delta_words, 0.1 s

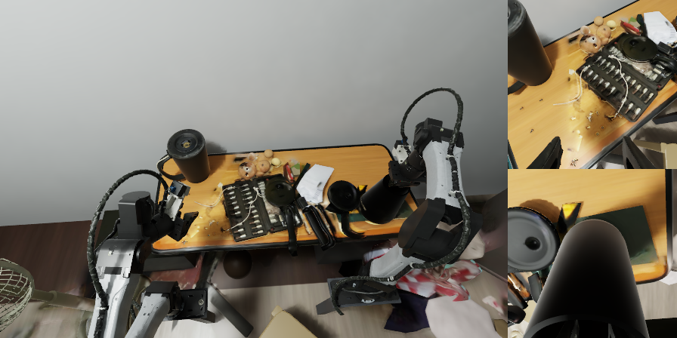R 432 744 412, 0 100 6, 99 0 -10, 26. L -207 685 302, 39 65 65, 86 1 -52, 52. Camera 923, -2 84 54, 100 3 0

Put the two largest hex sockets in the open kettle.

R up 5 tipaway 1 close 1 L tipaway 0 open 1
